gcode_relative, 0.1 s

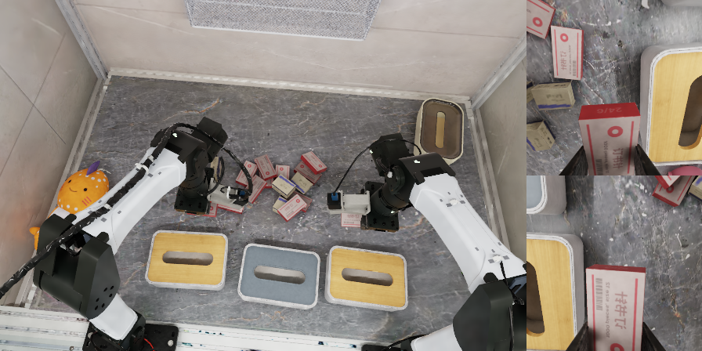R 287 -191 131, 0 14 -99, 100 -1 0, 40. L 286 184 129, 1 0 -100, -100 2 -1, 38. Camera -25 29 917, 45 2 -89, 9 -100 2

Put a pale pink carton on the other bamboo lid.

T1 G91 G1 X0.0 Y0.0 Z0.0 A0.0 B0.0 C0.0 S22.2
T2 G91 G1 X-0.1 Y-0.1 Z0.7 A-0.1 B-0.1 C-0.1 S22.2
